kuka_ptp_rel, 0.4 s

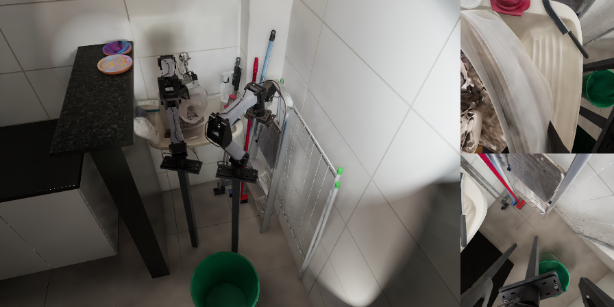R joints -32 58 71 -85 -3 -11, 164 -234 220, 29 -9 -95, -33 -94 -1, 92. L joints 21 103 101 -90 28 79, 324 196 197, 13 -45 -88, -85 -51 14, 18. Camera -987 -316 1199, 68 14 -72, 20 -98 0

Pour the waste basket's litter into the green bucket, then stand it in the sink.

R: PTP_REL {A1 -21.99, A2 -0.45, A3 -15.09, A4 6.04, A5 4.30, A6 -7.52}
L: PTP_REL {A1 -3.53, A2 -3.14, A3 0.79, A4 0.03, A5 5.87, A6 -10.18}
L: GRIP(0.0)
